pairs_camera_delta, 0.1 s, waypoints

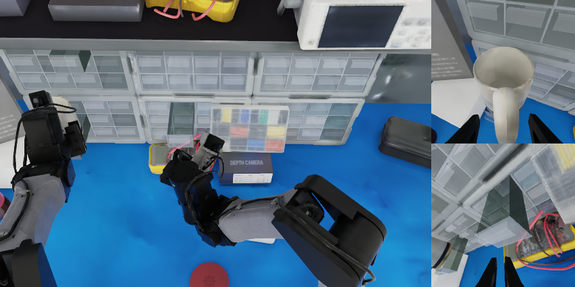R -82 26 838, -26 -58 77, 75 39 54, 11. L -352 -25 813, -33 -35 88, 93 -28 23, 56. Camera 820, 1 -63 -78

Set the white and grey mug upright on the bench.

R: position x=-3 y=-13 z=-5 rotation rx=+1.1 ry=-0.9 rz=+1.4 grip=-1 | L: position x=-4 y=+5 z=+12 rotation rx=-1.8 ry=-0.7 rz=-1.3 grip=-40
